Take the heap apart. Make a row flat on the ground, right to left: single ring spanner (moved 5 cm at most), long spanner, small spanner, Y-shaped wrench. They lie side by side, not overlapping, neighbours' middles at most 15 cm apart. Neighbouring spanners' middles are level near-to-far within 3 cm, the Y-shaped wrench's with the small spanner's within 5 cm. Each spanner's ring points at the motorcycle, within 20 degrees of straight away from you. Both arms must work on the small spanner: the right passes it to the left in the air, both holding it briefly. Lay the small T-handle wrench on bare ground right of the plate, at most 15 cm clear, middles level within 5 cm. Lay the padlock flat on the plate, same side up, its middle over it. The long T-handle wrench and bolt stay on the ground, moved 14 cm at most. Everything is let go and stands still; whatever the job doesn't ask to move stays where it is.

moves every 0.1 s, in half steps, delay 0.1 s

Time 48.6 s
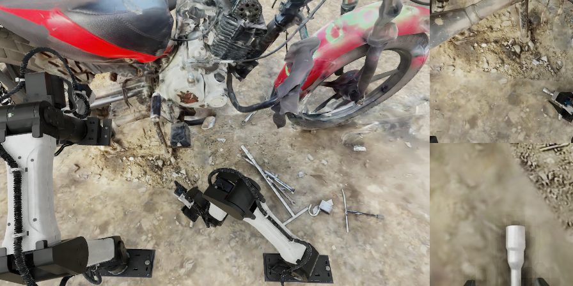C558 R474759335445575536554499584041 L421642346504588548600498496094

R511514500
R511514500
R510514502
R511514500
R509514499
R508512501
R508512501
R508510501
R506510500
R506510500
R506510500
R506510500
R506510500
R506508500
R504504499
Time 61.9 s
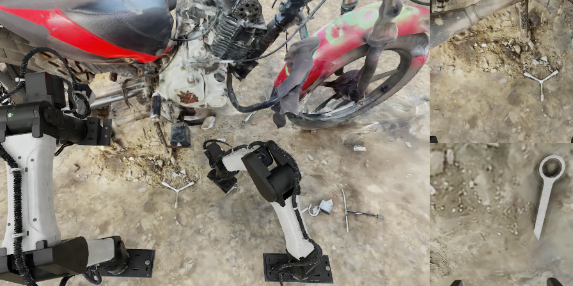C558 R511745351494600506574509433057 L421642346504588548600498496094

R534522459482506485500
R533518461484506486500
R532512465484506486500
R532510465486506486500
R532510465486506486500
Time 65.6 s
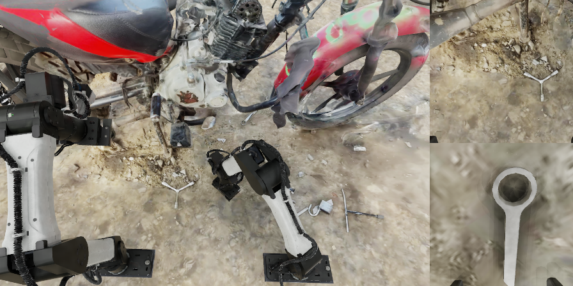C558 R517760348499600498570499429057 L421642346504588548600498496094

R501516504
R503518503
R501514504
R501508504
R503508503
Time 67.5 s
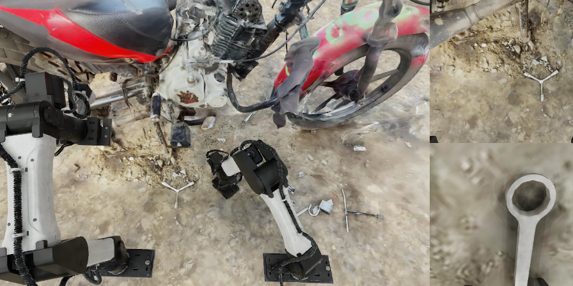C558 R516762349499600499570500428019 L421642346504588548600498496094

R507508494499500497481
R507508494499500497494
R508508495499500497493
R508508495499500497493
R508508495
R509508493
R507508494
R507506494
R508508495
R508508495
R508508495
R507508494
R507506494
R508508495
R507508492
R507508492
R507506494
R509474493
R507440492499498497493
R507438486499480497493
R508436477499464497493
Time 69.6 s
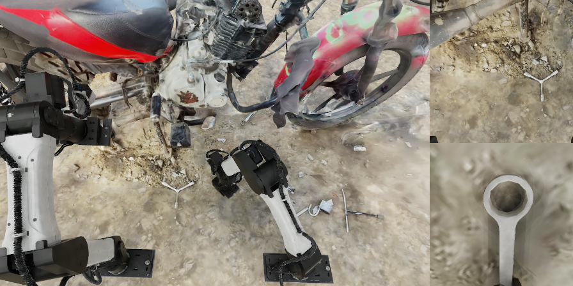C558 R516761349499600499570500428008 L421642346504588548600498496094

R504440478501450498493
R502448477501442498493
R501454475501438498493
R501454475503436499493
R496452475502432501493
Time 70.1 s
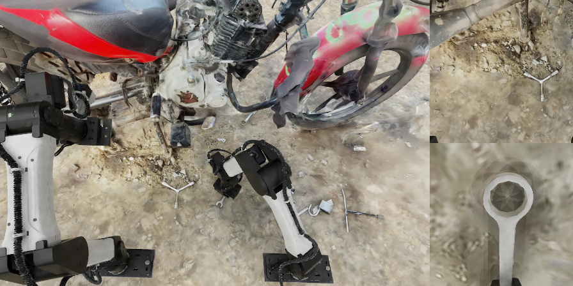C558 R519759344501600497587498450008 L421642346504588548600498496094

R489452479504432501493
R486464486506440502493
R487476489506450502493
R489486494508466503493
R489492502508476503493
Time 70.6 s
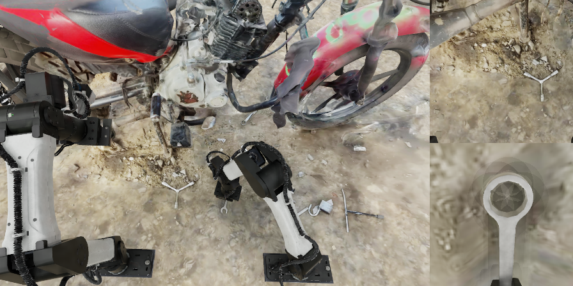C558 R519759341502600495597497477008 L421642346504588548600498496094

R488492504508484503493
R489496500506488502493
R492502497504490501493
R494504493503490499493
R496508492501490498493
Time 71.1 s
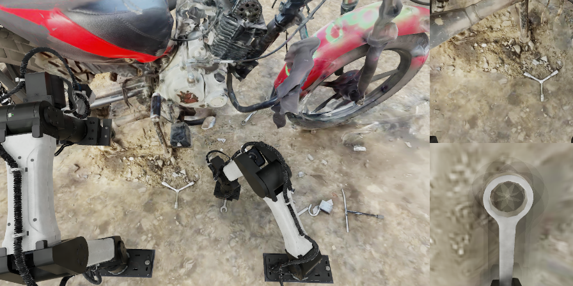C558 R518759342500600498598500480008 L421642346504588548600498496094

R495508492503492499493
R493506495502492501493
R492500497504492501493
R492498497502492501493
R493498495502492501493
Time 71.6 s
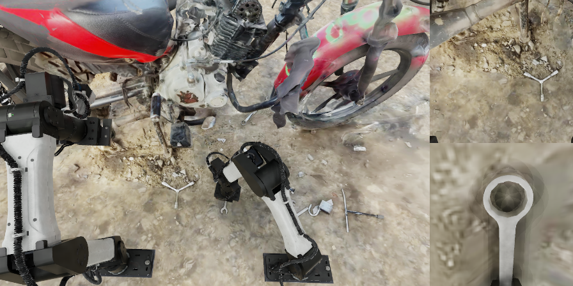C558 R518762341500600498598499481008 L421642346504588548600498496094

R493496495502492501493
R493498495502492501493
R493498495502492501493
R493496495502492501493
R493496495502492501493
R493496495502492501493
R493498495502492501493
R493498495502492501493
R493498495502492501493
R494496493502492501493
R494496493502494501523
R494496493500494500523
R495496492500494500518
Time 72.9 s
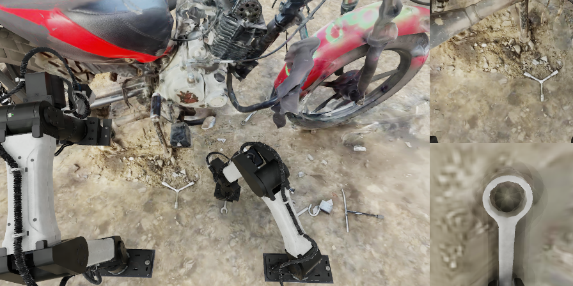C558 R518762342500600499598500482020 L421642346504588548600498496094

R497496490
R497496490
R497496490
R497496490
R497496490
R497496490
R499496491
R500496494
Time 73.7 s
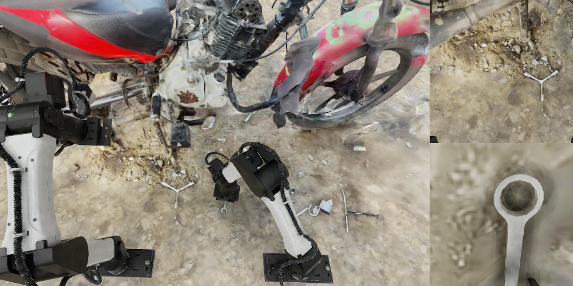C558 R517762342500600499599500484029 L421642346504588548600498496094

R500496494
R502496494
R500496494
R500496494
R500496494
R500496494
R502496494
R502496494
R500496494
R500462494
R502430494
R516388497500494500500
R524352511504490501500
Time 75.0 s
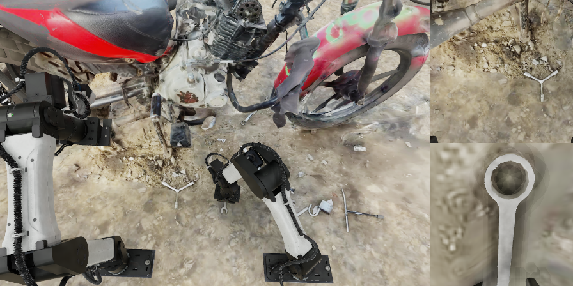C558 R518759340501600498599499485029 L421642346504588548600498496094

R550378514506480502500
R579424510504472501500
R603468504499468497500
R607486503499464496500
R592478517508460503500
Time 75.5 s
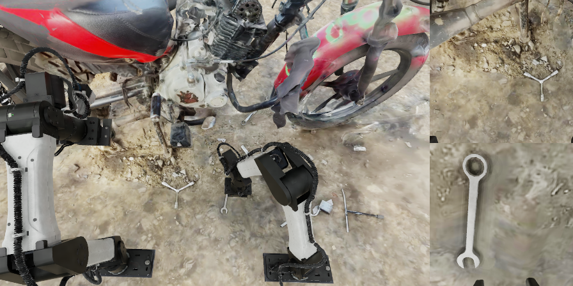C558 R532745339501600497600499501029 L421642346504588548600498496094

R579468529512458507500
R575468540518458509500
R576470543518456509500
R576474536518456509500
R578474537518456509500
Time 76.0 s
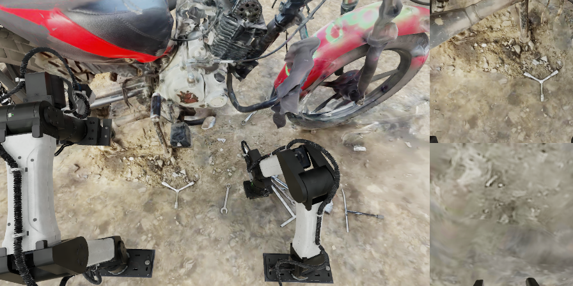C558 R548743339500600498598500521029 L421642346504588548600498496094

R578474537518454509500
R575474538518454509500
R578474537518454509500
R579474535518454509500
R577474534518454509500
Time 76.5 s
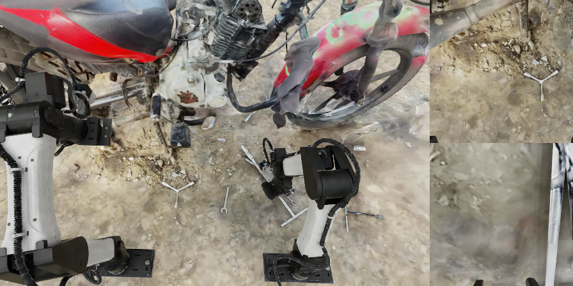C558 R567742341497600501589502545029 L421642346504588548600498496094

R575476534518456509500
R567476533518458509500
R560478535518462509500
R542478537516470508500
R531486539517476506500
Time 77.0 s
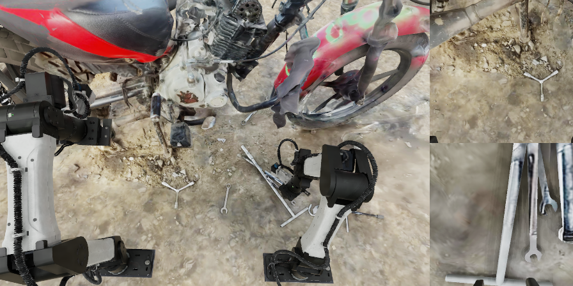C558 R580742341494600503578503562029 L421642346504588548600498496094

R525496537514482507500
R520500533512488507500
R516506531511494506500
R512508532511496506500
R511508534511498506500
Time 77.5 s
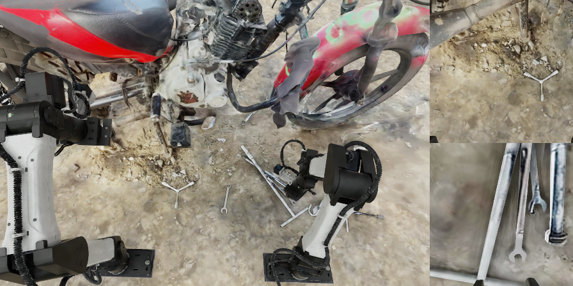C558 R583743342493600504571503570029 L421642346504588548600498496094

R511508534511500504500
R511508534511502504500
R509508533511504504500
R508506531511504504500
R509500529511504506500
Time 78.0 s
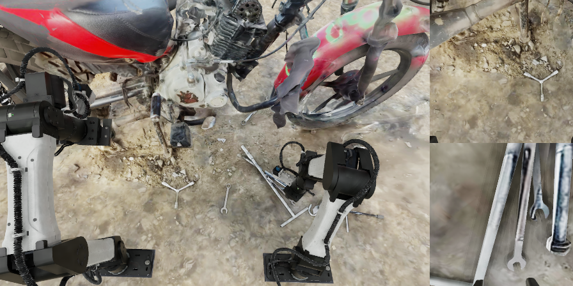C558 R583746342492600504570502572029 L421642346504588548600498496094

R509496529509504505500
R508496524509504505500
R508496524509504505500
R507494526509504505500
R508494524507504505500
R506494524507504505500
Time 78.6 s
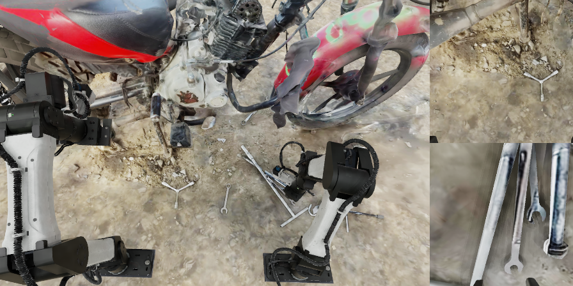C558 R584747343493600505570501572029 L421642346504588548600498496094

R506494524507504505500
R506494524507504505500
R506494524507504505500
R506494524507504505500
R506496519507504505500
R504498512505504504500
R502500507
R500500506
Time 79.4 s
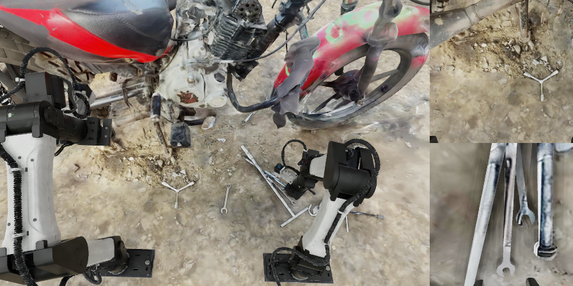C558 R584746345491599508571501571029 L421642346504588548600498496094

R500500506
R501500504
R502500507
R502500505
R502500505
R501498504
R501498504
R501498504
R501498504
R505520504
R507540505
R507538505
R505538504
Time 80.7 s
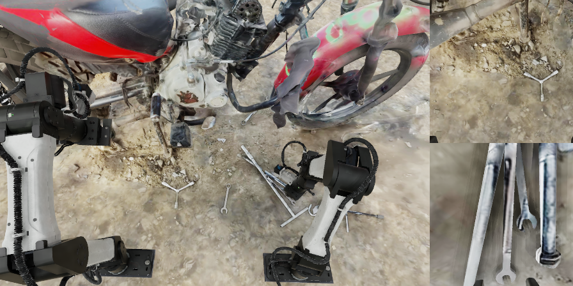C558 R585750345490599507571502570029 L421642346504588548600498496094

R505532510
R504532512
R504530508
R504524508
R504514508
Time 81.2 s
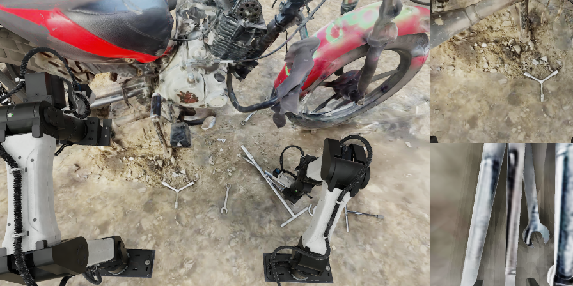C558 R585757345490599507571502570029 L421642346504588548600498496094

R504514506
R502514505
R503514503
R502516501
R501516503
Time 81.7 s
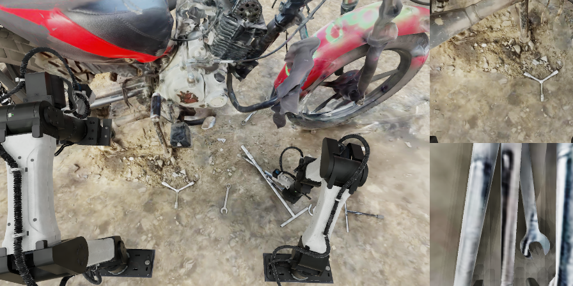C558 R585760346490599508571501570029 L421642346504588548600498496094

R501514503
R500510500
R500504500
hold
hold
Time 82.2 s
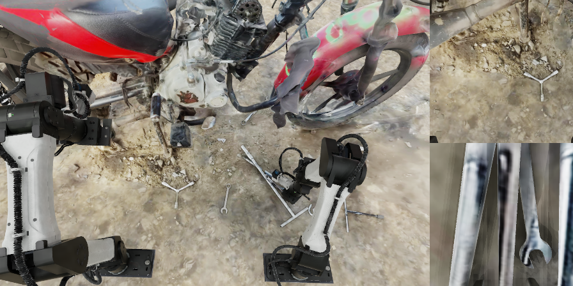C558 R585761346491599509571500570029 L421642346504588548600498496094

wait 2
R499502497
R499502496
R499502496
hold
R499502496
R499502496
hold
R499502496497500501471
R499502496497500501471
R498502495497500501488
R499502496498500499493
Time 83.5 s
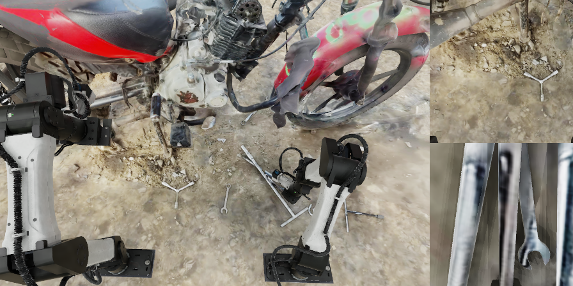C558 R585761346490599509571500570008 L421642346504588548600498496094

R499502496498500499493
R499502496498500499493
R499502496
R499502496
R499502496
hold
R499502496
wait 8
R501470498
R501440498
R491398495498502499493
R484360498500506500493
R458378504503514499493
R431418496498524499493
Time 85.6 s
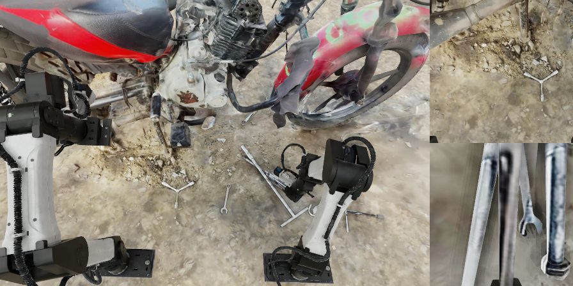C558 R585747347491599511573499569008 L421642346504588548600498496094

R406460476491530501493
R405480468489536500493
R415476482494542498493
R417472500501546496493
R445470510505538498493
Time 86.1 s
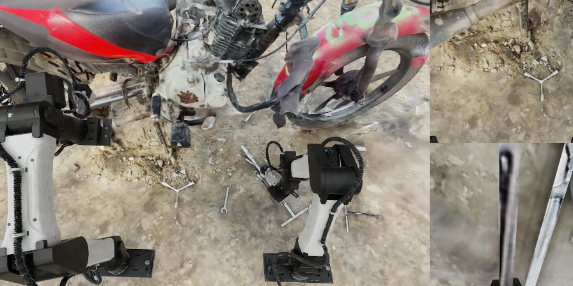C558 R567747341492600503580505560008 L421642346504588548600498496094

R443472509505538498493
R438472507505538498493
R423474506506540496493
R437474509507530498493
R439474510505534498493
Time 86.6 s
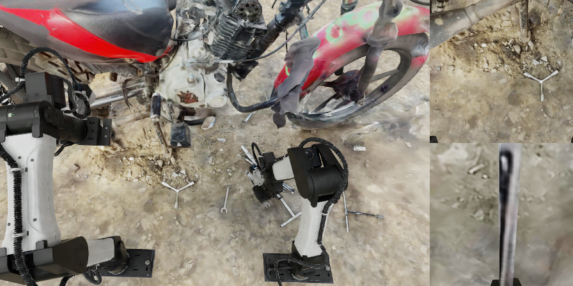C558 R551747338495600502589504545008 L421642346504588548600498496094

R434476512505538498493
R419478513505542498493
R431480513504532499493
R437486509503534499493
R437490503499538497493
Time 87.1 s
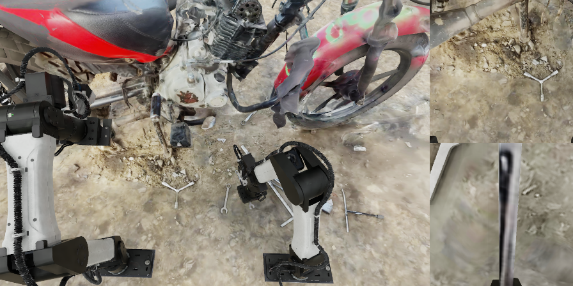C558 R539746338496600503595503531008 L421642346504588548600498496094

R420490503499540496493
R433486503501530498493
R435486504501532498493
R434486499499538496493
R420490498498540495493
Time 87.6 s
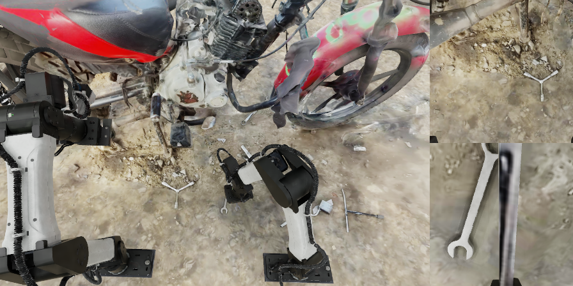C558 R526747336497600501599502515008 L421642346504588548600498496094

R434486499499530496493
R437486496499532497493
R436488496499536496493
R425490496498536495493
R430506494499530497493
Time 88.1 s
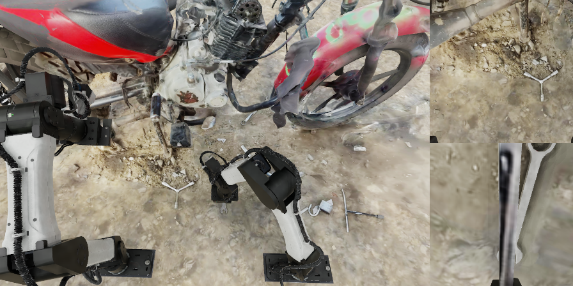C558 R510748335499600499600501496008 L421642346504588548600498496094

R447520493499526497493
R475518497499522497493
R487522502501516498493
R484518509504510501493
R480516514505506504493
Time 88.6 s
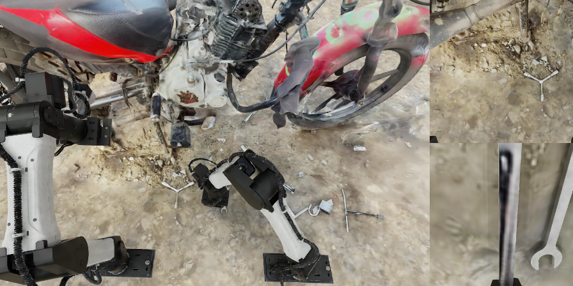C558 R507755332503600496599497486008 L421642346504588548600498496094

R477514517507502505493
R473508520508502507493
R470498523510502508493
R470498523510502508493
R471500521510502508493
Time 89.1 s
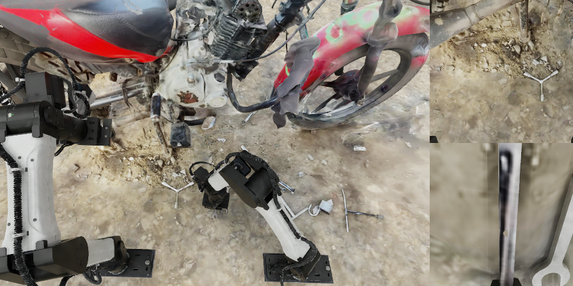C558 R507759331503600495599496485008 L421642346504588548600498496094

R473500520508502507493
R474500518509502505493
R474500518509502505493
R473498520509502505493
R473496520508500507493
